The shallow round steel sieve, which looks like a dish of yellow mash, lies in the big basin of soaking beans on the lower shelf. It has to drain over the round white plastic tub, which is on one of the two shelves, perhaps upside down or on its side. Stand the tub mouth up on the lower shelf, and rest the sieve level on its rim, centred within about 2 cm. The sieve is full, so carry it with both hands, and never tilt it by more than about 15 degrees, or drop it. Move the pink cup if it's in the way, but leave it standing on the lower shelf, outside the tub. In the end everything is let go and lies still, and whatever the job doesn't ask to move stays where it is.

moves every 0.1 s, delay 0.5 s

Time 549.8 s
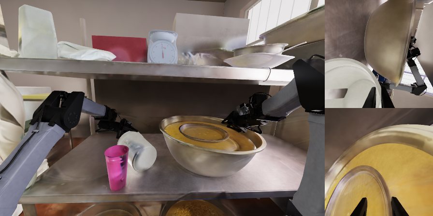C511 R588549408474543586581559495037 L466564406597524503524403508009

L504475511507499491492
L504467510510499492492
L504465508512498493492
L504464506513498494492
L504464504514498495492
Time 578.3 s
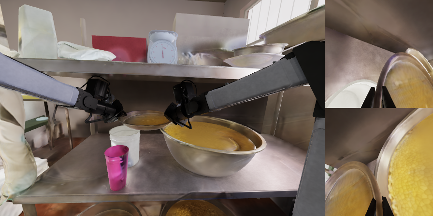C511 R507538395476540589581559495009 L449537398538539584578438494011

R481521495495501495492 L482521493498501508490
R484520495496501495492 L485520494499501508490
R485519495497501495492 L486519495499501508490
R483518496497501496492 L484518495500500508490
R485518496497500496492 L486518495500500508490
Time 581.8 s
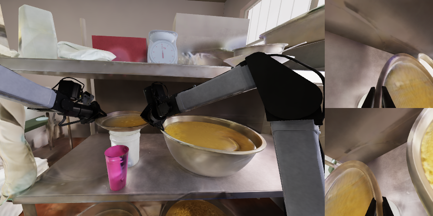C511 R484540394476540589582557496009 L426539397534537586581442493011

R501509498496499500492 L500513497495500499490
R500511497496499500492 L500515497494500499490
R501511498497499500492 L499515497494500499491
R501511498497499501492 L499516497494499499491
R500511498497500501492 L499515497495499499491
R500511498497500501492 L499515497495499499491
R500510498497499501492 L499515497495499499491
R500510499 L499515497495499499491
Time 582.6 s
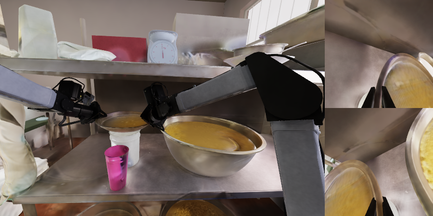C511 R484541394476541588583556496009 L427539397534538586582443493011

R500509499 L499514497495499499491
R500509499 L499513498495499499491
R500507499 L499511498496499499491
R500505500 L499510499496500499491
R501503500 L499507499497499498491
L499505500
L499504501
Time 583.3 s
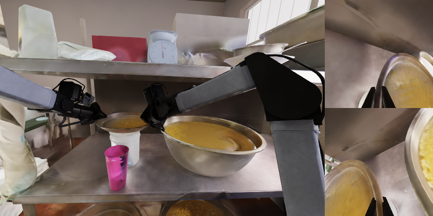C511 R484542393476542587583556496009 L427540397534539586582443493011

R500497502 L499502501
R500497502 L499502502
R500497502 L499502502
R500497502 L499502502
R500497502 L499502502
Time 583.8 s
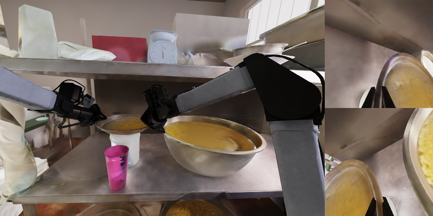C511 R485544393476544587583556495009 L427542396534541585582443495011

R500496502 L499501502
R500496502 L499501501
R500496501
R500496502 L499501501
R500496501
R500496501501501501528 L499501501499499498527
R500496501501501501528 L499501501499499498527
R504495503501503502520 L501500501500501499519
R515495511502508502500 L509497499501506500500
R517495513502509502500 L511496498502507500500
R515495511502509502500 L510496499502507500500
R514495510502508502500 L510496499502507500500
R512495508501507502500 L509496499502506500500
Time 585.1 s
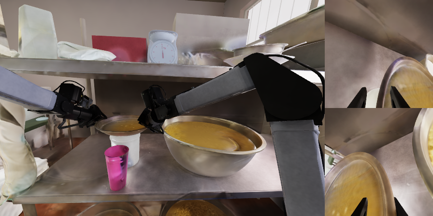C511 R480545389469545584583555502036 L424544397528543586581442502036

R507494506502505502500 L507495500503505501500
R503492504503503502500 L505493502503503501500
R502482504508502502500 L502484503508502501500
R502473505513501502500 L499475505513502500500
R505464503518501501500 L497465503518501500500
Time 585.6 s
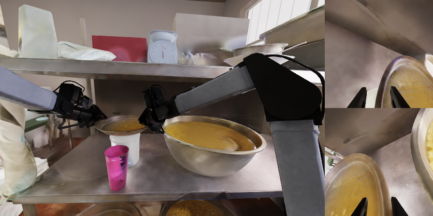C511 R482545391472545585583555498036 L425544396532542585581441500036

R508456500522501501500 L493460500522501500500
R511451489523502501500 L491465487521500500500
R512449480523502502500 L490467476519500499500
R510457473518502502500 L492471468515500499500
R504467469512500501500 L493475468512500499500
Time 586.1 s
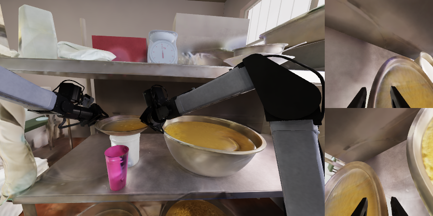C511 R484543393475538589583556499036 L426539398535535587580441491036

R501476471508499501500 L494483470508500499500
R502483475506499500500 L495490474505500499500
R502487479505499500500 L496493478503499499500
R499489482503498499500 L496494482503499499500
R497489484503497500500 L496495485502498499500
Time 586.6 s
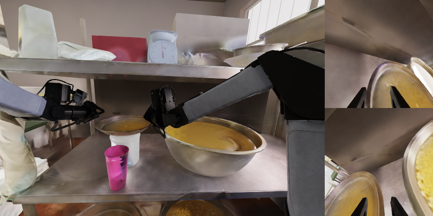C511 R489534388478520596583555507036 L423532391536520591580443481036

R496489484502497500500 L495497486502498499500
R497492484502496499500 L495497486502497499500
R496492484502496499500 L494497486502497499500
R497493485501496499500 L494496487502497499500
R496492489502496500500 L495496490501497499500
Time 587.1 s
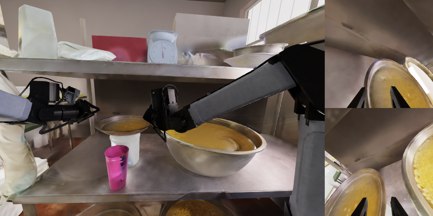C511 R490532381478517596583555509036 L422530384536516592580444478036

R497492491502497500500 L497498492
R497493493501497500500 L497499493
R497492493501497500500 L497500493
R497491493502497500500 L497500493
R497491493502497500500 L497500493
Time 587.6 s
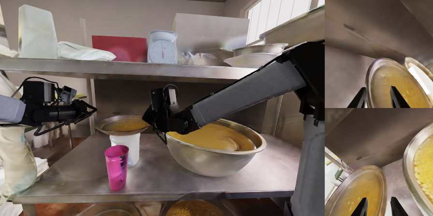C511 R489532378477517596583555510036 L420529382535515592580444478036

R497493494 L497500495
R497496496 L498502497
R498499498 L498504499
R498500499 L498505500
L498503500
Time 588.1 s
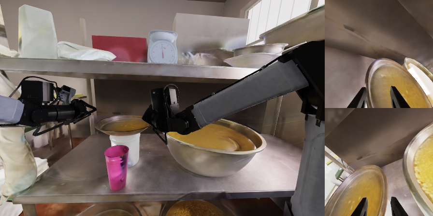C511 R489531377476517596583555511036 L420528381535514593580445478036

R498499500 L498502500
hold
hold
hold
hold
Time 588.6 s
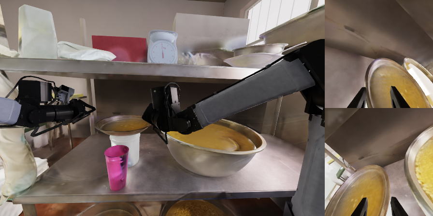C511 R489530376475516596583554512036 L420529380535514593580444479036

hold
hold
hold
hold
hold
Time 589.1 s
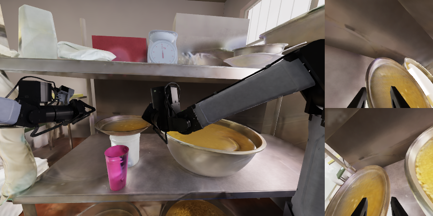C511 R489530376475516596583554513036 L420529380534514593580443479036

hold
hold
hold
hold
hold
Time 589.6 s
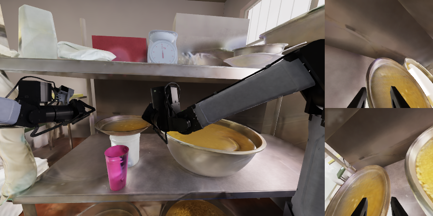C511 R489530376475516596583554513036 L420529380534514593580443480036

done
